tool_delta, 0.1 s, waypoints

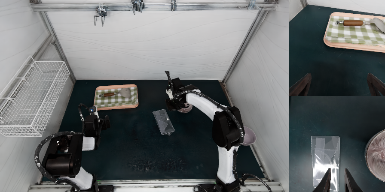R 159 788 563, -18 94 29, 96 10 27, 23. L -273 822 509, -12 49 86, 99 -5 16, 95. Camera 886, 0 77 64, 100 0 0

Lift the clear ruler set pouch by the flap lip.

R468475531490463497499
